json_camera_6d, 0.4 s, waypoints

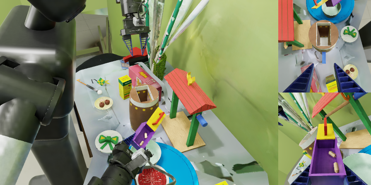R 1 172 800, 41 -55 72, 68 72 16, 52. L -7 -165 937, 13 98 15, -97 16 -19, 42. Camera 851, 0 -75 -67
{"right": {"position": [0.001, 0.172, 0.800], "rotation": [0.608, -0.426, -0.670, 0.680, 0.715, 0.162], "gripper": 0.052}, "left": {"position": [-0.007, -0.165, 0.937], "rotation": [0.210, 0.117, -0.971, -0.969, 0.158, -0.191], "gripper": 0.042}}

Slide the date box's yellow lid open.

{"right": {"position": [0.001, 0.172, 0.801], "rotation": [0.802, -0.157, -0.577, 0.432, 0.818, 0.379], "gripper": 0.011}, "left": {"position": [-0.007, -0.165, 0.937], "rotation": [0.211, 0.116, -0.971, -0.969, 0.157, -0.192], "gripper": 0.042}}
